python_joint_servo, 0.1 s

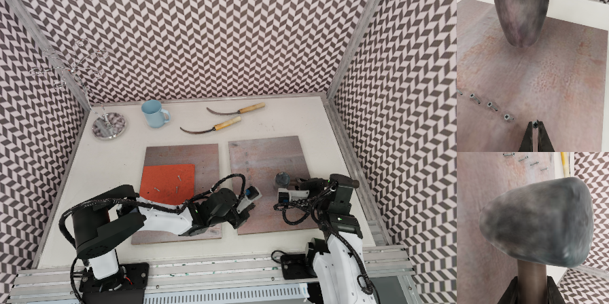R joints -14 34 15 -20 -26 -96, 240 -289 113, 78 25 -57, 60 -4 80, 24. L joints -67 108 47 28 0 0, 188 -129 61, 33 -77 -55, -92 -40 1, 5. Camera -97 -43 847, 54 -2 -84, -5 -100 -1
right.servo_j([-0.248, 0.588, 0.264, -0.344, -0.451, -1.681])
right.gripper.move(0.024)
left.servo_j([-1.168, 1.878, 0.815, 0.486, -0.003, 0.002])
left.gripper.move(0.005)

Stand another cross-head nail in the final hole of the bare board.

right.gripper.move(0.000)
left.servo_j([-1.169, 1.914, 0.828, 0.487, -0.008, 0.002])
left.gripper.move(0.000)
